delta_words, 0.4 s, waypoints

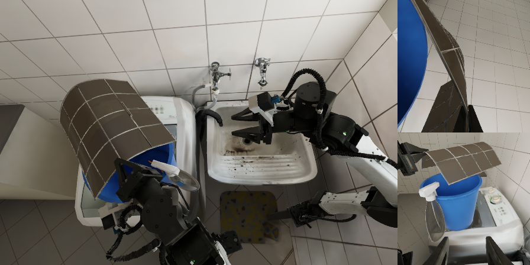R 58 463 251, -98 18 6, 6 0 100, 45. L -222 402 132, -76 -4 65, -12 -97 -21, 3. Camera 1217, -9 89 45, 100 10 0

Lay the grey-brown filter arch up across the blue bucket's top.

R away 1 tipaway 0 open 1 L right 18 down 18 near 24 tipnear 1 ccw 9 close 3
